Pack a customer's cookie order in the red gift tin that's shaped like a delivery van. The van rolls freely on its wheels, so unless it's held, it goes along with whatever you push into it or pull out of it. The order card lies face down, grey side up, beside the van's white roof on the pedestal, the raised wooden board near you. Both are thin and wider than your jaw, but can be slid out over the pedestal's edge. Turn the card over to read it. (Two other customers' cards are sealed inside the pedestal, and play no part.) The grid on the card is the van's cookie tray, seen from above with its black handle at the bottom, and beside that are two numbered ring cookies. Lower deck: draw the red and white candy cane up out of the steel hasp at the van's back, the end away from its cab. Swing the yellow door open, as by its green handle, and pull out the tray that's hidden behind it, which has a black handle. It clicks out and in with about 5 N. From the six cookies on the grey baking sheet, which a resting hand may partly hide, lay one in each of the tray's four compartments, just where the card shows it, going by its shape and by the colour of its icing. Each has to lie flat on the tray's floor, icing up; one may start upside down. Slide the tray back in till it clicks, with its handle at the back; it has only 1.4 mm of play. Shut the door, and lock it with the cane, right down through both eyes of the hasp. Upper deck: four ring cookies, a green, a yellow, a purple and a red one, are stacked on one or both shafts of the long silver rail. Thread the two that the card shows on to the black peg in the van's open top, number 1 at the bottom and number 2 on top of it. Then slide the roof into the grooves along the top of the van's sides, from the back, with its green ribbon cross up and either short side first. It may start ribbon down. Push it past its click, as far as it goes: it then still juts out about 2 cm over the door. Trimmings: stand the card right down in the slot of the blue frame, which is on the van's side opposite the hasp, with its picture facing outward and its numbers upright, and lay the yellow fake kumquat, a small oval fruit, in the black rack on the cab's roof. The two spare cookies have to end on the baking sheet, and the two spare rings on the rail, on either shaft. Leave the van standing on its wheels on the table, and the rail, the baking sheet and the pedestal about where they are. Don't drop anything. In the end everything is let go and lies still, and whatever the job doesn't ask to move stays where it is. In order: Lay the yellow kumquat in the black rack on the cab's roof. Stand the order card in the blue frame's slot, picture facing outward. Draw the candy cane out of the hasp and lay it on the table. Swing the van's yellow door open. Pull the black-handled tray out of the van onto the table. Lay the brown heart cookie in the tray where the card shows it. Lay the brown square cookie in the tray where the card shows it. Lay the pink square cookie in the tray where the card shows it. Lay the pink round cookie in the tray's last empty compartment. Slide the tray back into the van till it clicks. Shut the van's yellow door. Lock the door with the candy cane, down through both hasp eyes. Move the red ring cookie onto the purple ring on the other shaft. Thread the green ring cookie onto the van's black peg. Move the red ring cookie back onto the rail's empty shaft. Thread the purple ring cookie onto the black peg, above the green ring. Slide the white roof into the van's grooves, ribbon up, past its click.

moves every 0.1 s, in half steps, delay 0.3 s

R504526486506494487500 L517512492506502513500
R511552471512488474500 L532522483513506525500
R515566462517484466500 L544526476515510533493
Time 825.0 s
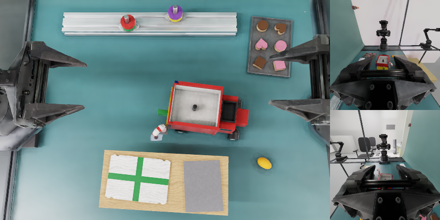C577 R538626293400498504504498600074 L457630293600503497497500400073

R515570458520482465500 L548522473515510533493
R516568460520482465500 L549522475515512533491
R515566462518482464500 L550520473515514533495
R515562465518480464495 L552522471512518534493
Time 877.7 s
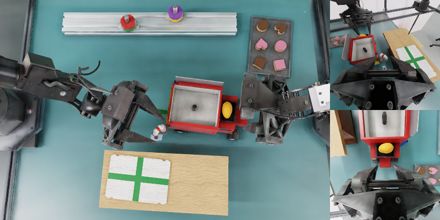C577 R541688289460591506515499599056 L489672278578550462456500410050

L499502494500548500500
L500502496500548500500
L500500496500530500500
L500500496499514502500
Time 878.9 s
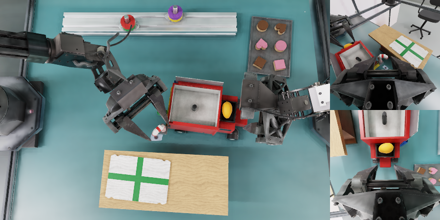C577 R541688289460591506515499599056 L489673277556551435424501436050

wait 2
R496512500 L500500500501500498471
R490522501 L498500499500500500471
R487532501 L498500499500500500482
R486536503 L498502499500500500488
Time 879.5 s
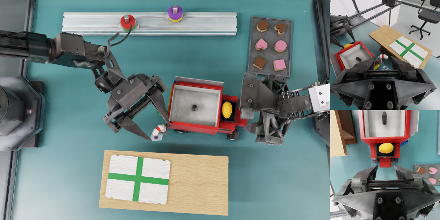C577 R541688289460591506515499599056 L490673277556550434424501435045

R491524504 L498500499500500500488
R498512503 L497502501500500500488
R502504504 L498480499
R502502504 L500458500
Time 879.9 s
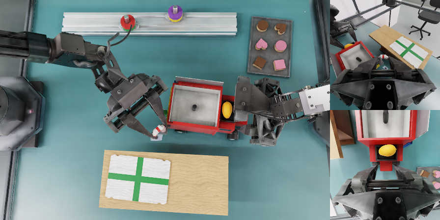C577 R538693289460591506514499599056 L490673277557550434424501435034

R502502504 L500440500
R502502504 L503426502
R502504504499500502468 L498426499504496490490
R501502503499500502468 L492426497506490487490
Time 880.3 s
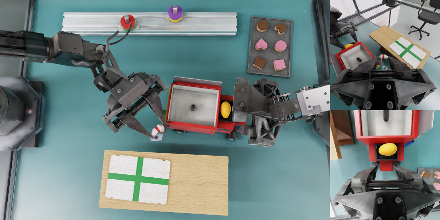C577 R538694289460591506514499599056 L489669277556551434424499435034

R501500503500500500480 L477458488514482483490
R501500503500500500485 L462490478519476481490
R499500502500500500485 L452514472525474483490
R499500502500500500485 L446520473529472485490
